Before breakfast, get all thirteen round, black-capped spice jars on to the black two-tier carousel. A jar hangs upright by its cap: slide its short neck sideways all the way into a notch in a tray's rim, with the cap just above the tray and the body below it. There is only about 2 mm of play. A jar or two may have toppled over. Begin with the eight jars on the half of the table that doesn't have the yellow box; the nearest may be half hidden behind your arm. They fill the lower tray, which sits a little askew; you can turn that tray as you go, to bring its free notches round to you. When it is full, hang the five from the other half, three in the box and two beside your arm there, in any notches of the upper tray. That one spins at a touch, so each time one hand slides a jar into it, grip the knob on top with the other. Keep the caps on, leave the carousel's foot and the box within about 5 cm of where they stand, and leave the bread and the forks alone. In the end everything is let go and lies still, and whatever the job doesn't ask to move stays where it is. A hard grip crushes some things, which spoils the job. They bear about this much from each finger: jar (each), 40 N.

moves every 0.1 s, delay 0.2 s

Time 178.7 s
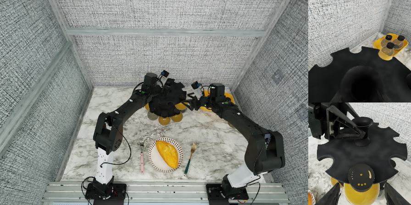C550 R545660393430543557564503576068 L519657416565539565571499430038

R542520507500515500500
R547520512499517500500
R545516515501518500500
R543514518501518501500
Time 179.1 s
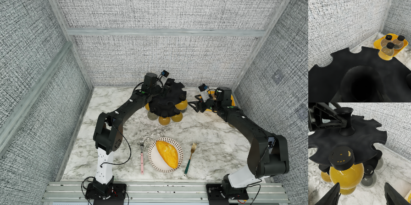C550 R556665395438544565573502568068 L519657416565539565571499430038

R531515513500514501500
R532520514499515501500 L500502501500497500500
R535525515498516501500 L500502501500495500500
R542528518498519501500 L499502501500493500500
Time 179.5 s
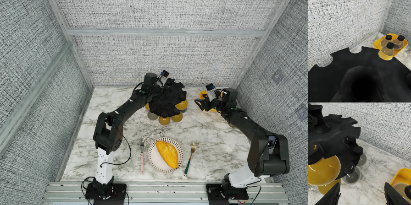C550 R567667401449541576583499556068 L519657416565539565571499430038

R534524513497515501500 L498502502499493500500
R534523512498515501500 L497502502499491500500
R536522512499515501500 L497502503499490500500
R543525515499518502500 L497502502500488500500
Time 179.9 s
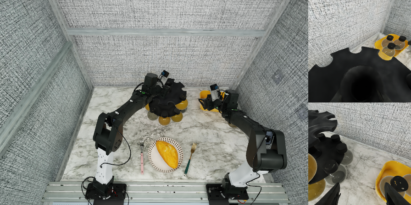C550 R576671407460541582590499544068 L519657416563539567574499432038

R536524510498515502500 L497502502500490500500
R533524510498514502500 L498502502500490500500
R530521510499512501500 L498502503499490500500
R531521511499512501500 L497502503499489500500
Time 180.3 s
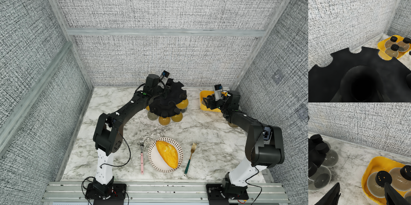C550 R586676412471541587595499532068 L519657416558539571578499437038

R529519510499511501500 L498502502500490500500
R522511507500509501500 L498501501500492500500
R516506508501507501500 L498501501500492500500
R513505509501506501500 L498502501500492500500
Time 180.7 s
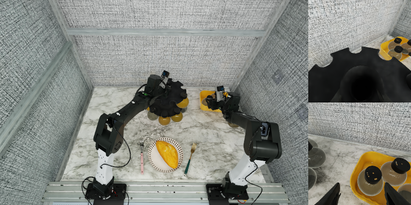C550 R592682414478543588597499524068 L518657416553540575582499442038

R512506510501506501500 L498501501500492500500
R511508508500506501500 L498501501500493500500
R510508507500505502500 L498501501500493500500
R510507507501505502500 L498501501500493500500
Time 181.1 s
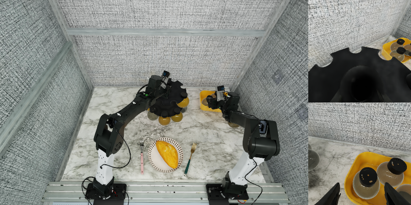C550 R594684417481542589598499521068 L518657416550540577584499446038

R509506507501505501500 L498501501500493500500
R508505505501504501500 L498501501500494500500
R507503504500504501500 L498501501500491500500
R506502502500503501500 L498501501500488500500
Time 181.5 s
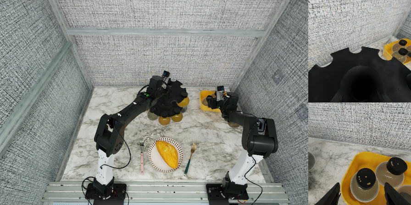C550 R595686419483542589598499519068 L518657416548540578586499448038

R506502501 L497501501500485500500
R505504500 L497501502500484500500
R505504500 L497501502500483500500
R504504500 L496501503500482500500
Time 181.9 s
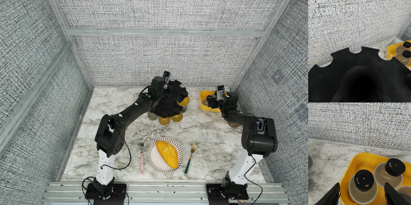C550 R595685419483542589598499518068 L518657416539540583590500457038

R504502499 L497501503500482500500
R503501499 L497501504500482500500
R503501499 L498501505501483500500
R502501499 L498501505501483500500
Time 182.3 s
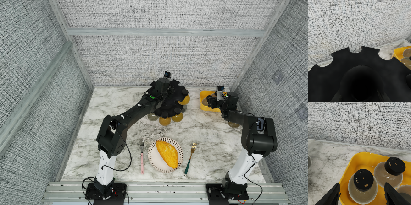C550 R596686419484542590599500517068 L517657416527540587596500470038

L498501505501487500500
R500502499 L499501504501491500500
R499502499 L499501504501494500500
R500502499 L499501504501495500500
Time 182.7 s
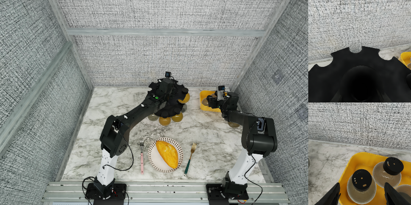C550 R596686419485541590599500517068 L517657416519541589598500479038

R500502499 L499501504501496500500
R500502499 L500501504501496500500
R499502499 L500501503501496500500
R500502499 L500501503501497500500
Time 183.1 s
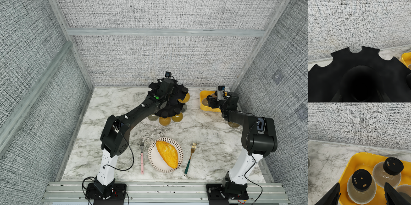C550 R596685419485541590599500517068 L517657416517541590598500481038

R500502499 L500501503
R500502499 L500501503
R500502499 L500501503
L500501502
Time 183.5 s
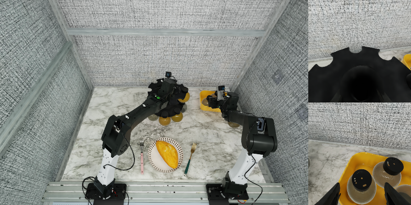C550 R596686419485541590599500517068 L517657416515540590599500483038

L501501502
hold
hold
hold
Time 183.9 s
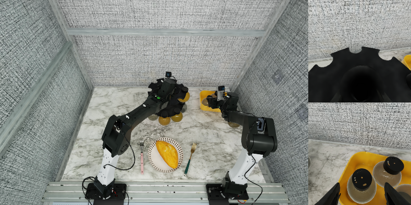C550 R596686419485542590599500517068 L517657416515540590599500484038

R499505505 L501501500500501500531
R499510509 L501501501500501500530
R498514513 L502496500501501497519
R497510515 L502480500504501493500
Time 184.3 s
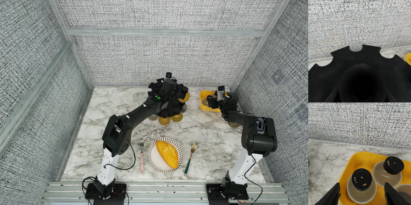C550 R596690420485543589599501517068 L517662417513544589598506483067

R496499516504500500500 L503481499504501493500
R497491517505500500500 L503481499504501493500
R496489516506500500500 L504482498503501493500
R495491516505499500500 L502482498503501494500
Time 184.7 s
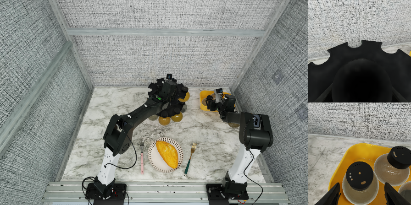C550 R597695422485545588599501516068 L517662417513543589598505483067

R494494514504499500500 L501482499503501495500
R494494513503499500500 L500483499503500496500
R494491511503499500500 L500485500502504496500
R494489510503499500500 L499491500501509497500
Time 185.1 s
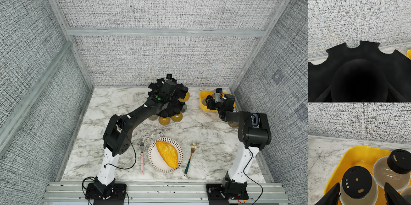C550 R597697424486544589599501516068 L518659416516542589598502481067

R494488508503499500500 L499496501500516499500
R494489508503499500500 L498500502500520500500
R495490507503499500500 L501500503501524501500
R495490507503499500500 L505500501502527501500
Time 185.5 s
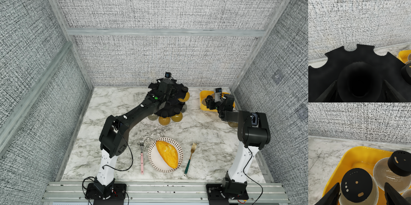C550 R597696424486544589599501516068 L517658416527542587596498472067

R495492506 L508499499502529501500
R497495504 L510498498503529501500
R499498502 L510498497503530501500
L509498496503530501500
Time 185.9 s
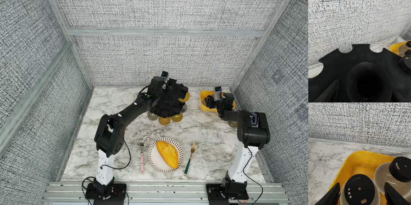C550 R596694426485541590599500517068 L516658417548542577585497448067

L509499496503530501500
L509499497502530501500
L510503498502530501500
L510513498500531502500
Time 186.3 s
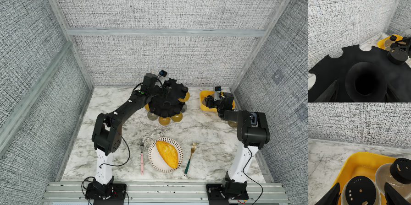C550 R596694426485542590599500517068 L516654416565539565572497430067

L509524497497531503500
L508528496496530504500
L506526495496528503500
L505524493496525503500
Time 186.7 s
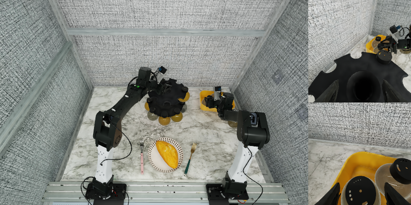C550 R596694426485541590599500517068 L518652417580536547551500414067

L504523493496518503500
L503524494495512502500
L502524495495507502500
L501523499496505502500
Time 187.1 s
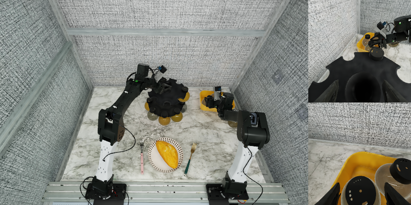C550 R596694426485541590599500517068 L519652415587537532535500406067

L501522502496503502500
L501521502496503502500
L500519503497502502500
L499513502
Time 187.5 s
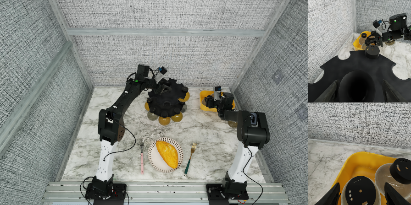C550 R596694426485541590599500517068 L519654414588538529532499405067

L498504501
L499497501
L500496500
L501496500
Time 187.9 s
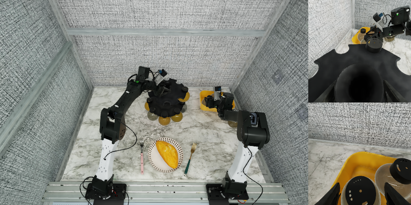C550 R596694426485541590599500517068 L519659415587540527531497405067

L501497500
L500497500
L500497500
L500498500
L500498500
L500498500
L500498500
L500498500
L500498500
hold
L501498500
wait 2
R500500500500500500495 L500499500500500500495
R500500500500500500495 L500499500500500500495
R500500500500500500490 L500499500500500500490
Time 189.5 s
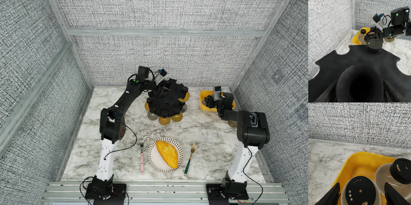C550 R596694426485541590599500517066 L519658415587540528531498405066

R500500500500500500490 L500499500500500500490
R500500500500500500490 L500499500500500500490
R500500500500500500490 L500499500500500500490
R500500500500500500490 L500499500500500500490
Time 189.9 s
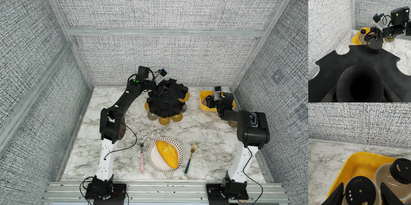C550 R596694426485541590599500517051 L519658415587540528531498405051

R500500500500500500490 L500500500499500500490
R500500500500500500490 L500501499499500500490
R500500500500500500493 L500502499499500500490
R500500500500500500494 L500503500499500500490
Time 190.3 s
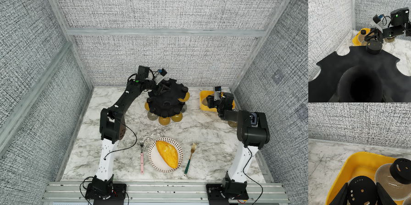C550 R596694426485541590599500517041 L519657415588539528531498405038

R500500500500500500495 L500503500499499500490
R500500500500500500495 L500503500499499500495
R500500500500500500505 L500503500499499500495
R500492499 L499505500499499500495
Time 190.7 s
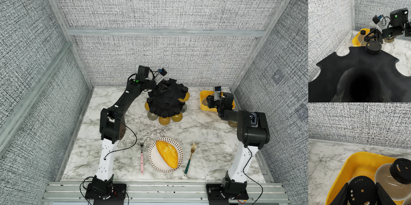C550 R596694426485541590599500517041 L519657415588539527531498405038

R500484499 L499507500499500500505
R500471499 L499507500499498500500
R500458499 L499507500499496501500
R497444496501498500500 L499507501499495501500
